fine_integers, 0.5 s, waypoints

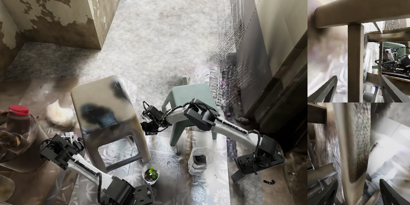R 383 157 90, 7 64 -76, 6 -77 -64, 75. L 398 473 109, 47 -75 -47, 6 -50 86, 75. Camera -163 238 1264, 53 -15 -84, -27 -96 0
38269,15650,9028,-24405,-406,-1163,7474,39774,47320,10940,20607,3610,4718,7498

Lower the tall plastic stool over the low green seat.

38481,16969,8914,-24157,-423,-1714,7510,40519,47063,10106,20571,3843,4974,7528
